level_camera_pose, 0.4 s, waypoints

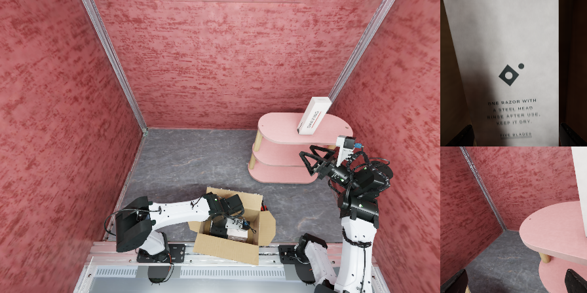R 312 487 376, -64 -1 77, 71 37 60, 89. L 28 832 218, 20 98 -4, -19 0 -98, 76. Camera 899, 1 78 63, 100 -1 0
R578622344436499577571537560089 L507708305520598496481500402076

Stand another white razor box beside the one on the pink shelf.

R578622344436499577571537560090 L507709305519598495481499402075
